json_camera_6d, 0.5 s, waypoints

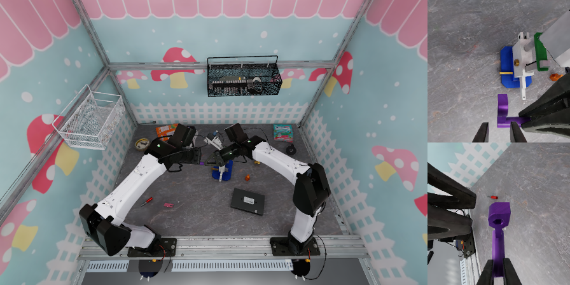R -30 91 780, -85 42 31, 26 -17 95, 11. L -77 58 755, 29 11 95, 95 5 -30, 21. Camera 876, 0 -63 -78
{"right": {"position": [-0.030, 0.091, 0.780], "rotation": [-0.453, -0.891, -0.037, 0.261, -0.172, 0.950], "gripper": 0.011}, "left": {"position": [-0.077, 0.058, 0.755], "rotation": [0.085, -0.992, 0.094, 0.954, 0.053, -0.296], "gripper": 0.021}}

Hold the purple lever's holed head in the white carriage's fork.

{"right": {"position": [-0.004, 0.031, 0.827], "rotation": [-0.400, -0.836, -0.375, 0.258, -0.495, 0.830], "gripper": 0.000}, "left": {"position": [-0.080, 0.060, 0.748], "rotation": [0.085, -0.992, 0.098, 0.954, 0.052, -0.295], "gripper": 0.021}}
